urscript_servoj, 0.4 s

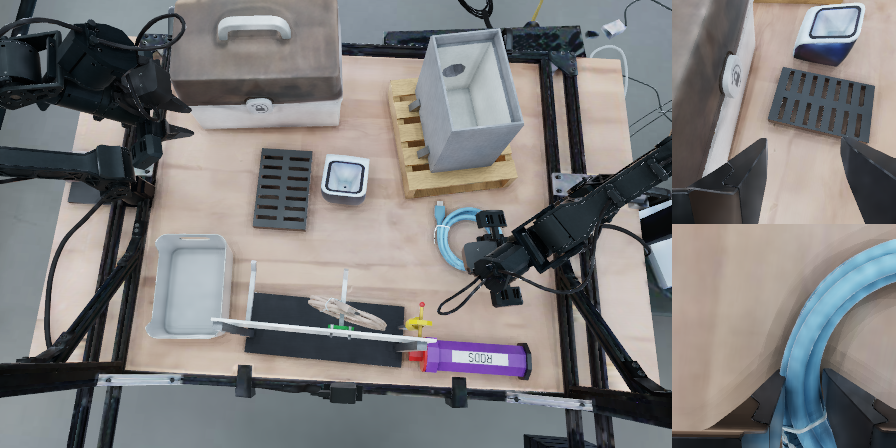R joints 37 78 31 -30 6 27, -121 -262 12, -4 25 -97, 99 15 0, 20. L joints 17 42 61 -69 2 3, 45 277 253, 16 -62 -77, -97 -24 -1, 39. Camera -307 12 942, 27 2 -96, 5 -100 0
servoj([0.6449, 1.3533, 0.5374, -0.5188, 0.1045, 0.4724]) # right
rq_move(192) # right
servoj([0.3025, 0.7410, 1.0710, -1.2092, 0.0327, 0.0519]) # left
rq_move(129) # left

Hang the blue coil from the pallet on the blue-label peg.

servoj([0.5525, 1.2740, 0.7629, -0.6805, 0.1532, 0.3665]) # right
rq_move(255) # right
rq_move(126) # left
